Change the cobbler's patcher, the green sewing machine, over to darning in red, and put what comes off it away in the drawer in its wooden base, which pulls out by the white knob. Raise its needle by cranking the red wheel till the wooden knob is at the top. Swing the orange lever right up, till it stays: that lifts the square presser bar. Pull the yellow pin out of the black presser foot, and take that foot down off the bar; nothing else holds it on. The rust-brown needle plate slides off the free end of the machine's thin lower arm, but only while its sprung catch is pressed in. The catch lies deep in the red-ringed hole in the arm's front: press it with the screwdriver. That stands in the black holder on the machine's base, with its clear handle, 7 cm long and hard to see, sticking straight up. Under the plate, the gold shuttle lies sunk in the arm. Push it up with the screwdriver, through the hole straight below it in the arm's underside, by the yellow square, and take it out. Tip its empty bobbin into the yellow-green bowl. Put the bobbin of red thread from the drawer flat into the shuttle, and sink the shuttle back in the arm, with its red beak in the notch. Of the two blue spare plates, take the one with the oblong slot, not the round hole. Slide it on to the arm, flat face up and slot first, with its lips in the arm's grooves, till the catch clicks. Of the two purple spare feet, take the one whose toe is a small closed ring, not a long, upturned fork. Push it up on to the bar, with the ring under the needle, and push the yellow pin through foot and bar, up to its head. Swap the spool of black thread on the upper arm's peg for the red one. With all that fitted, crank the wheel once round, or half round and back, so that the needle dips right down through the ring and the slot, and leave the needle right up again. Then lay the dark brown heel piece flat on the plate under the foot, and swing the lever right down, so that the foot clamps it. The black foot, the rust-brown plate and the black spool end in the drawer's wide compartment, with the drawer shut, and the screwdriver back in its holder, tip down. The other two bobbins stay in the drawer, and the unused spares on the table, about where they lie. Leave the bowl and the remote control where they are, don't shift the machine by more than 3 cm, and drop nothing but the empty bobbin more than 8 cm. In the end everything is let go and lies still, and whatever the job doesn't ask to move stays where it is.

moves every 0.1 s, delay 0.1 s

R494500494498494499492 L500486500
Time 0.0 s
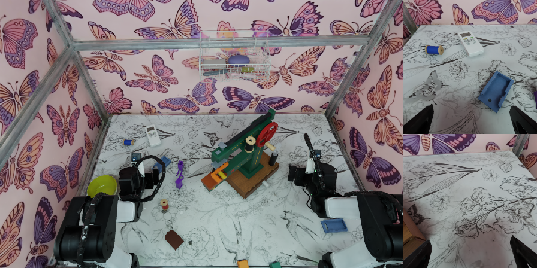C551 R598704374509548587599501489093 L438703373497543590600502503093

R487499488495488499492 L500473500
R480498482493482498486 L503457498502504500495
R475496479492478498490 L506447499504507499495
R479500483493482498494 L506464498501507499500
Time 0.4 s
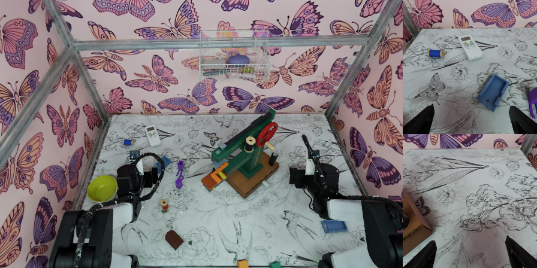C551 R596704372503551586600500496081 L438698372497543590600502503091

R480505482492483498492 L513474491499513499490
R480506482492483498493 L520479485499519499490
R478502481493482499491 L528472480502523499485
R476499482494481499494 L533465479505525498489
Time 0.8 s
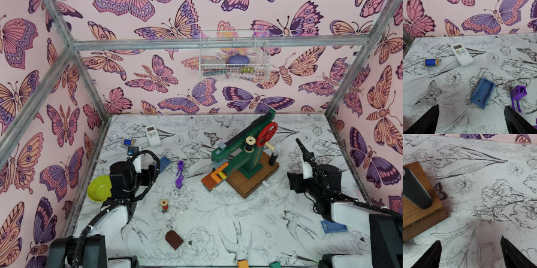C551 R590704366489558581599499514068 L442687369509541591600500491077

R472499479492478499487 L535469480504525498487
R468499477491475498490 L534475481503523498493
R465496476491473498491 L533476480503521499488
R462493475492472498495 L533475479504521499491
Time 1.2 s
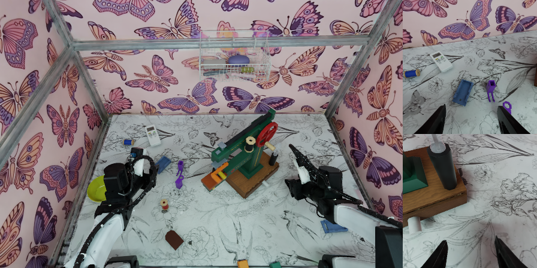C551 R584705360476565572595499532054 L450680363529538588595498470061

R463494475493475499495 L536472476505522498485
R467495476493478499500 L539471474506524498490
R475495481494483500500 L535475478505521498495
R480493486496486500500 L535474477505521498493
